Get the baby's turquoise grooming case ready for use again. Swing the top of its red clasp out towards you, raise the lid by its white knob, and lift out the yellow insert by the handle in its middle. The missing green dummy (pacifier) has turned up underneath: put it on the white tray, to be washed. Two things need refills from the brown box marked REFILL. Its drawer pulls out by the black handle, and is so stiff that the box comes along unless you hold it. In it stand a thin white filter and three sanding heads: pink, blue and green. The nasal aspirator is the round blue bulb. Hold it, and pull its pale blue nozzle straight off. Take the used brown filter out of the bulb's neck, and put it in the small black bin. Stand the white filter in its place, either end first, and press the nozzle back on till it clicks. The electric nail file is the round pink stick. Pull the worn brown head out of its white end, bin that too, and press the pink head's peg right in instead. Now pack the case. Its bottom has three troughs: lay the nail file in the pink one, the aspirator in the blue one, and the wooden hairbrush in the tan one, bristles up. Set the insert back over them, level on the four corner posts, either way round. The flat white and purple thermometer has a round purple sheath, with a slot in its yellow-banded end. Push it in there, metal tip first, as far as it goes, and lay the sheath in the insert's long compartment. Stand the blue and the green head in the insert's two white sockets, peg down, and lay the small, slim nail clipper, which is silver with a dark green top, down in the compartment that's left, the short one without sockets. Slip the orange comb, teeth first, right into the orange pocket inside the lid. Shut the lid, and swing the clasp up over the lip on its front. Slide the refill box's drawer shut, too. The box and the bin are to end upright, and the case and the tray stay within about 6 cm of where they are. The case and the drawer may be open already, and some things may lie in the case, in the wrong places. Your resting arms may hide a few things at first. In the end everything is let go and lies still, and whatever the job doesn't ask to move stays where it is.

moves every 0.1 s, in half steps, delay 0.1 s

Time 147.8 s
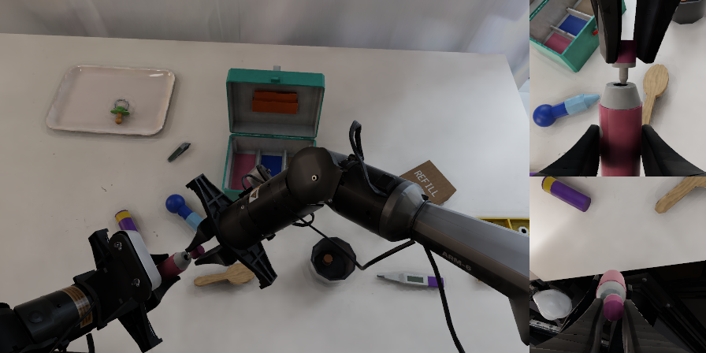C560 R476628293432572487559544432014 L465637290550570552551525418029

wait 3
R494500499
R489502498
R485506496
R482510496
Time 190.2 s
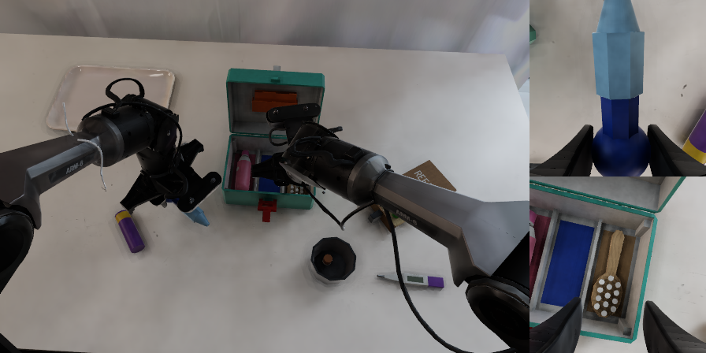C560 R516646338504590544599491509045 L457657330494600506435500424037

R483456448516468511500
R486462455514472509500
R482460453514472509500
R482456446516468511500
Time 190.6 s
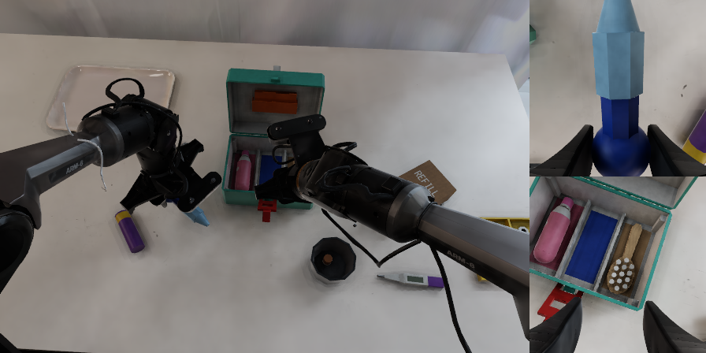C560 R515640329492587549597496523045 L457657330494600506435500424037

R485462454513472510500
R483456448516468511500 L519480476502494486490
R482452436515466514500 L540460453504490472490
R480444423518460517500 L552448436504488462490
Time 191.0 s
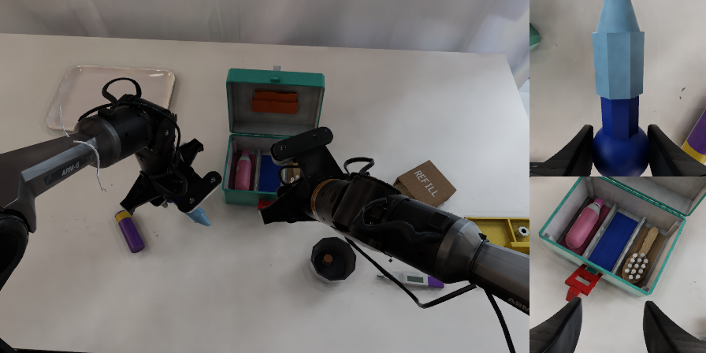C560 R514633319479582553592498539045 L459655328497600506436503423037

R477440420519458518500 L558446431503486458490
R476440418519458518500 L560446433505484456490
R476440418518458517500 L558446434505484456490
R478438417518460517500 L559446436505484456490
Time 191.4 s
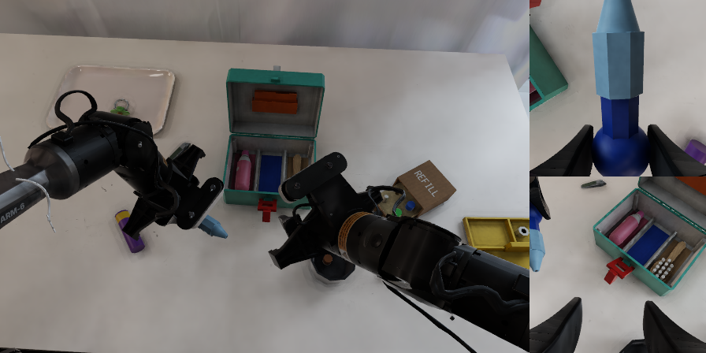C560 R511623305460574554581501559045 L468645316520598508445518419037

R480438417518460517500 L559444436505484456490
R480438417518460517500 L558442437505482456490
R479438416519458518500 L558442437505482456490
R479438416519458518500 L556442438503480458490
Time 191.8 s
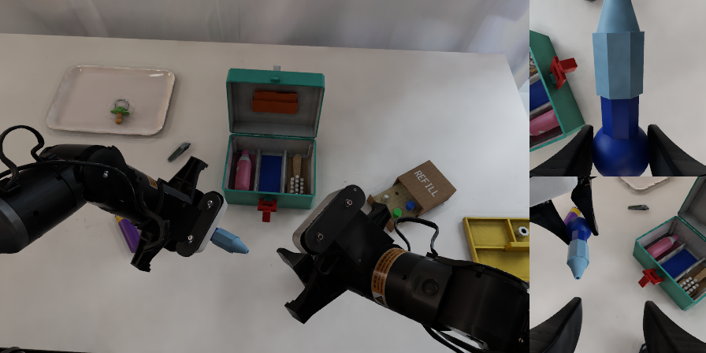C560 R509613291442565549565501576045 L478635304542590513456533416037

R479436416519460518500 L557442440502478456490
R484456445512474513500 L545454454501480464490
R490476473508486507500 L533466470500482473490
R494492495502496503500 L522478486500486483490
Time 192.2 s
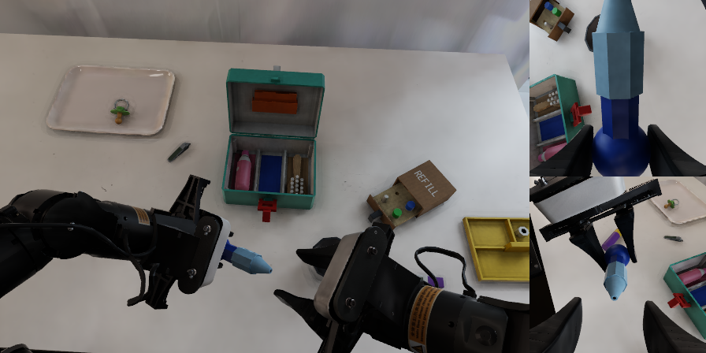C560 R507604279428556541549499587045 L486625293559579518470542414037

R494496499 L517484492499488486490
R496496501 L512488496500488487490
R496496501 L510490497500490490490
R496496501 L510490497500490490490
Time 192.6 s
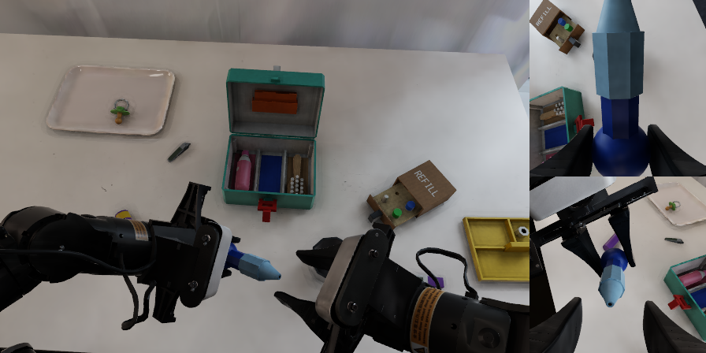C560 R507604278428556541549498587045 L489623290563575520475544414037

R494496499 L512490499500490490490
R496498501 L510490500500490490490
L505494504500490493490
L503496508501492494490
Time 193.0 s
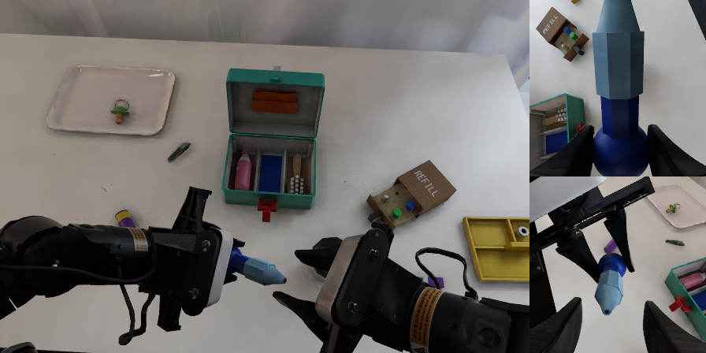C560 R506604278427555541548498588045 L491621288566572521479545413037

L502500509500492497490
L500500510502494499490
L500500510502494499490
L500500510502494499490
